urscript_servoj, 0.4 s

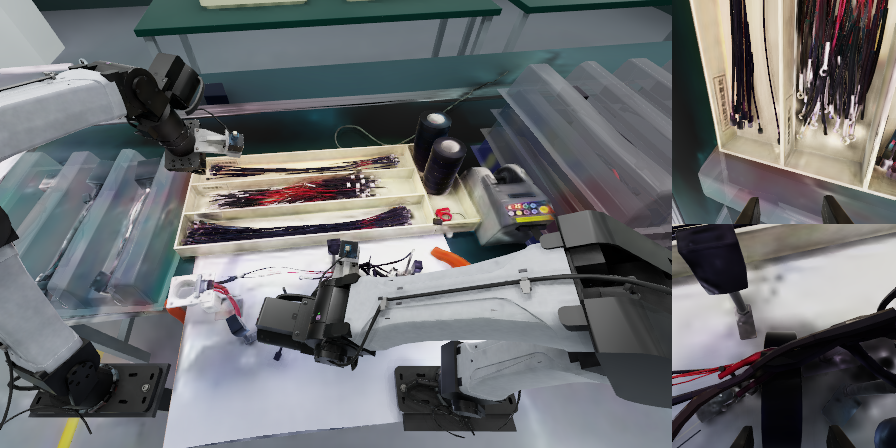R joints 79 81 41 -49 40 86, 147 -127 82, 63 -12 -77, -15 -99 2, 42. L joints -18 109 96 -56 -9 67, 427 198 161, 37 5 -93, -92 -10 -38, 37. Camera -65 -108 607, 59 0 -81, 0 -100 0
servoj([1.3766, 1.4166, 0.7178, -0.8575, 0.6939, 1.5086]) # right
rq_move(141) # right
servoj([-0.3202, 1.9062, 1.6670, -0.9849, -0.1646, 1.1623]) # left
rq_move(156) # left

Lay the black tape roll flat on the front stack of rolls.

servoj([1.3674, 1.4182, 0.7193, -0.8278, 0.6991, 1.4904]) # right
rq_move(138) # right
rq_move(155) # left
